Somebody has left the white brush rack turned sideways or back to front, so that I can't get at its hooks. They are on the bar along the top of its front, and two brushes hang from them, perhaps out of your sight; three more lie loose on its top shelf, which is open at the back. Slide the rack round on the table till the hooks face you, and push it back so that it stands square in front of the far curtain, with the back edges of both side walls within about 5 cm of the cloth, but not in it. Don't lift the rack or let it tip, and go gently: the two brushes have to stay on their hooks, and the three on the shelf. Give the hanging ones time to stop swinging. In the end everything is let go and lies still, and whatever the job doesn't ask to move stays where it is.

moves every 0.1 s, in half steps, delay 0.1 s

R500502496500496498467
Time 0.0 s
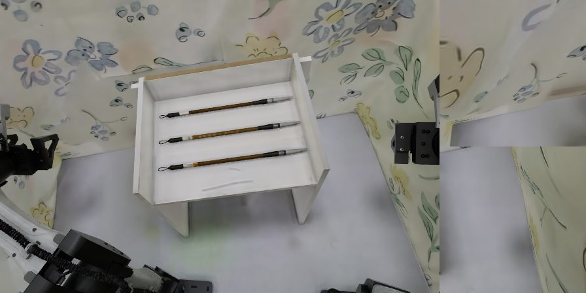C562 R576636319505588547600499491094 L381632333506552585600500492094

R501504492500492496467
R502512480499476490482
R500516470501464486500
R499514462503454482500
R493510459508446481500
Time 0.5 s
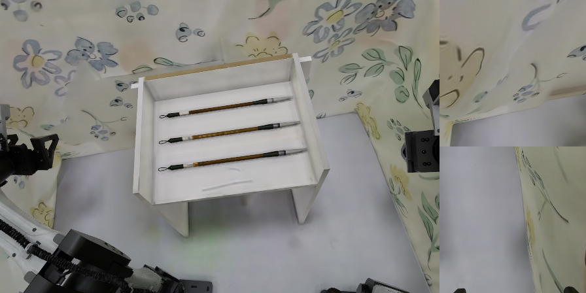C562 R578640316505590544600494500062 L381632333506552585600500492094

R489510461508442479500
R489514463506440478500
R487516467506438478500
R485518467506438478500
R481520468506438478500
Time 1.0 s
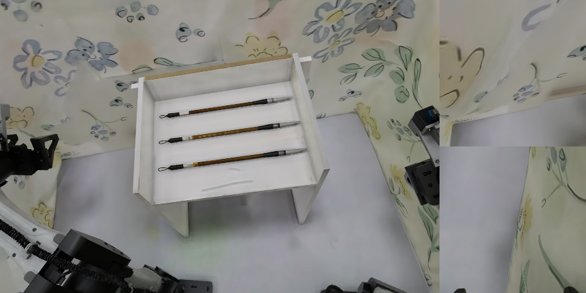C562 R578645307503590544594482530062 L381632333506552585600500492094

R479520468506438478500
R477518468506438480500
R474520470506440480500
R470520469506440480500
R466522471504440480500
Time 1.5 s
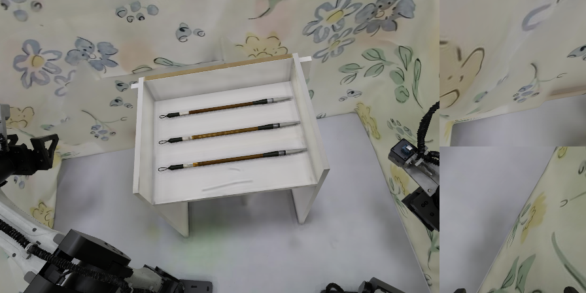C562 R575651300500590544572470562062 L381632333506552585600500492094

R464520473504440480500
R460520475502440480500
R452520474500440480500
R448520476498442480500
R444520475496446478500
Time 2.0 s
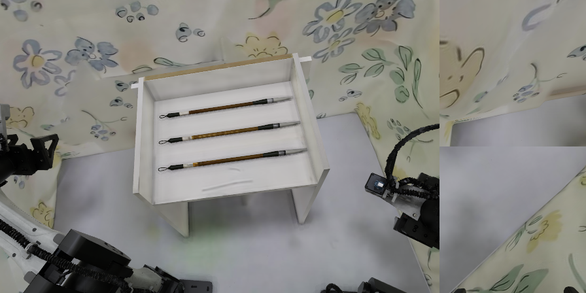C562 R568654296496590543541462583062 L381632333506552585600500492094

R444520475492450477500
R436520479492454477500
R434520479490462475500
R432526474492474475500
R436530473496486476500
